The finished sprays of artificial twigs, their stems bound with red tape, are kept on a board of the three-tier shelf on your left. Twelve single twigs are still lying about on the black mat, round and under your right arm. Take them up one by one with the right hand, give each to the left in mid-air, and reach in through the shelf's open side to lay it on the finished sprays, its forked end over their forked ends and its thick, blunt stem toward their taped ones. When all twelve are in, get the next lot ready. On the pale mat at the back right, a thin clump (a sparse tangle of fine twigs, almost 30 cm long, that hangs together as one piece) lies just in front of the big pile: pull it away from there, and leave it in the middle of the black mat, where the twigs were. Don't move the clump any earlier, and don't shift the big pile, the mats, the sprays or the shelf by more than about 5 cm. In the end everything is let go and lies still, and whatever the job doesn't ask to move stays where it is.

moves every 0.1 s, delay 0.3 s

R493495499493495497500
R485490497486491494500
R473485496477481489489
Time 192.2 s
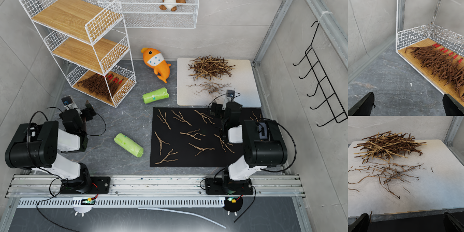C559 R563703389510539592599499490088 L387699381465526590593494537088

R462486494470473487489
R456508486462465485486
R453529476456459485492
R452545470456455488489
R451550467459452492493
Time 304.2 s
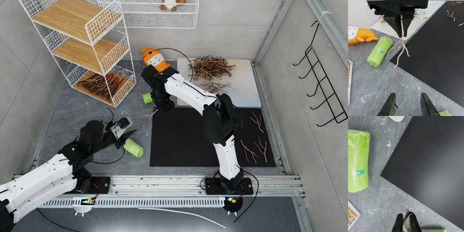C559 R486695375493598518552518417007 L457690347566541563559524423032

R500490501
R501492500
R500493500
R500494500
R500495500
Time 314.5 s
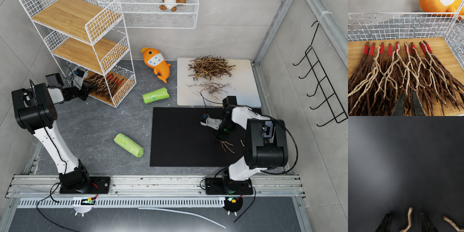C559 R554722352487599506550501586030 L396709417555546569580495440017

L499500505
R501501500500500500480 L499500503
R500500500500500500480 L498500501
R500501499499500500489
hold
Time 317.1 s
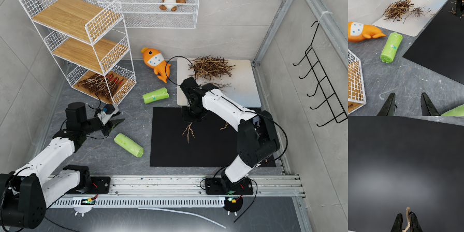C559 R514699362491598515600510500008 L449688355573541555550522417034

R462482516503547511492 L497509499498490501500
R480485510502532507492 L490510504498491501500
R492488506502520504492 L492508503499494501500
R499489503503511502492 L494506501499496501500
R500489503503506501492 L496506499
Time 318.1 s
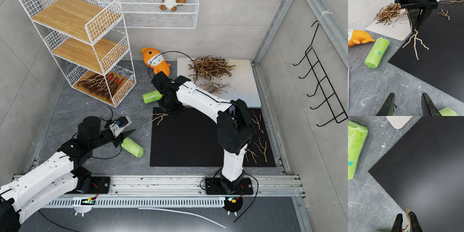C559 R495695369492597523574521436008 L456690348569542559554524419034

R500496500
R500496500
R500496500
R500496500
R500497500
R500497500
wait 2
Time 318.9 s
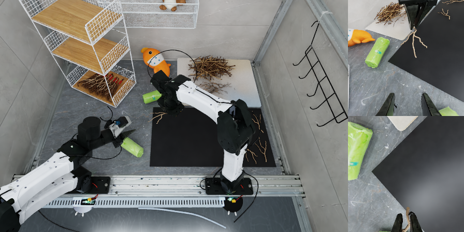C559 R495693370492597525574522436008 L456690348569542559554524419034

hold
hold
L510501502501498498500
L520502504502494497500
L533500511503491496500
L537497522505486495500
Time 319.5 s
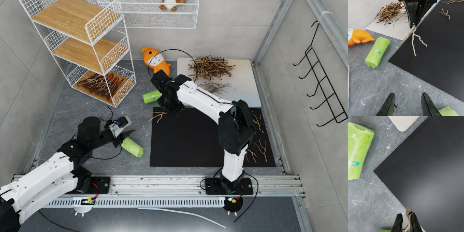C559 R495693370492596525574523436008 L457690347569542559554524419034

L530489531506486493500
L524476536509487491500
L520463537511490488500
L522462533510493489500
L515471523508496491500
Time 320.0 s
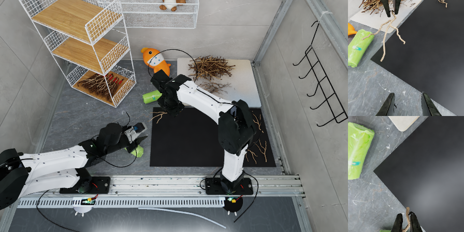C559 R495693370492596525574523436008 L470700349564548560556523421034

L509478516506497494500
L505481511505497495500
L504484509504498496500
L504484509504498496500
L504484509504498496500
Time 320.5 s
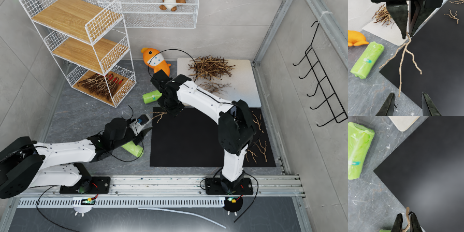C559 R495693370492596525574523436008 L473696354565542564560524424034

L504486508503498496500
L503492505502499497500
L501497502
hold
hold
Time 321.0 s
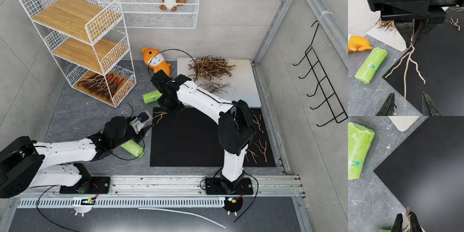C559 R494693370492596525574523436008 L475691356565537566562524425034

hold
L498501501
L497500502
L498500502
hold
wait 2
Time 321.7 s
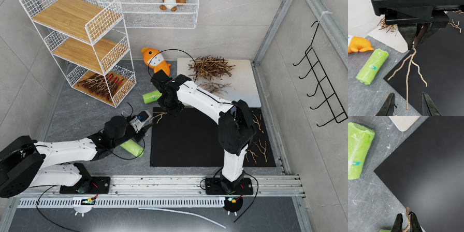C559 R494693370491596525574523436008 L474691357565537567563524426034

L500500500500500501466
L500500500500500501466
L500500500500500501486
hold
hold
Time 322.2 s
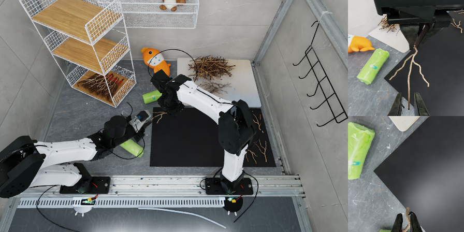C559 R494693370491596525574523436008 L474691356565537566562524426004

hold
hold
hold
R500501499500500500521
R500500499500500500521
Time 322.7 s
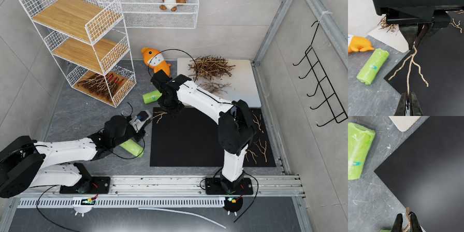C559 R494693370491596525574523436008 L474691357565537566562524426004

R500500499500500500516
R499498500
R499498500
R499498500
R506487501
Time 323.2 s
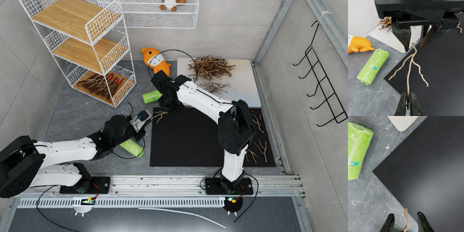C559 R495693370492597525574523436027 L474691357565538566562524426004

R514477502501499500500
R530475498503494499500 L486502496
R542476495505490499500 L473502492499498499497
R559492485506483497508 L448505495498495499497
R567508478507478495508 L433513498495494500497
R569518476508474493509 L424520499492492501497
R566517480510471494505 L426525494490494501497
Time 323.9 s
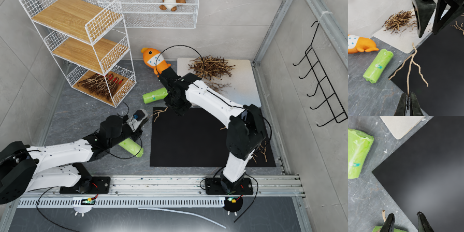C559 R507687367491596528578524443030 L467688357563533570566524429004

R564515483512469494507 L433529483488496500497
R563515484513468494505 L438531476486497499497
R563516482513466493508 L448532469485498497497
R562516482513465492506 L455531467485499495497
R562516481513464490508 L458531472485500492497
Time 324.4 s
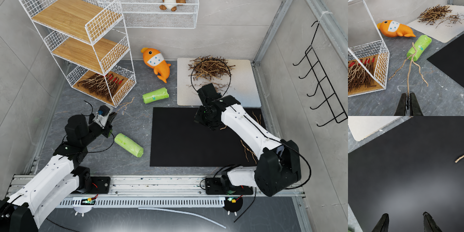C559 R539695354491594532592520467043 L430687361543532584583523449004

R560516480513462490505 L457525479488500489497
R559516480512460489507 L454515497492502488497
R557516481513459489505 L452506512497504489497
R545514484512461491505 L453499530502507492497
R536513487511464492500 L451494542506506496497
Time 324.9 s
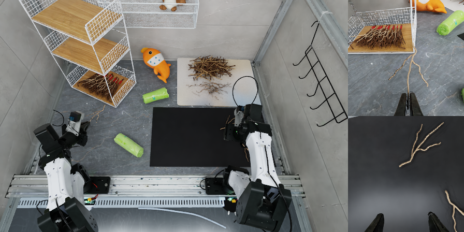C559 R570703343493591541599511493054 L401697354527545585593509465004

R517507496511471495500 L459490543509505499497
R503500504510478496500 L467491540508504499497
R496494508509485498500 L484493524506504498497
R496495507506492500500 L496495512504503497497
R497496506505496501500 L505497503503503496497
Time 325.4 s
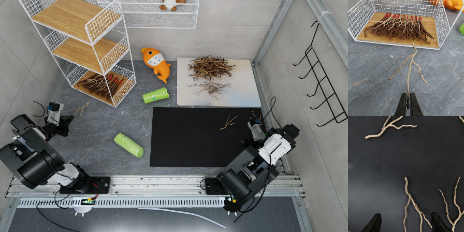C559 R585709336486589543597502526058 L380699369533546583593501463004

R497496505504498502500 L507499500502503495497
R498497504503499502500 L508499500502503495497
R499498503 L508499500502503495497
R500498502 L507500500501502495497
L506502499500502496497
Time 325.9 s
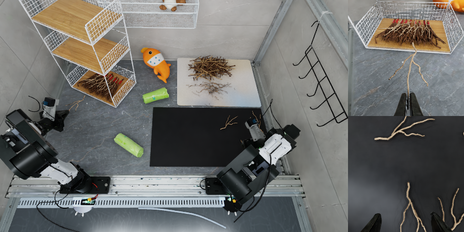C559 R584708337484587546595501532058 L378698371533544584593503462004

L505503499499501497497
R502499500 L503503499
L502503499
L502503498
L501503498
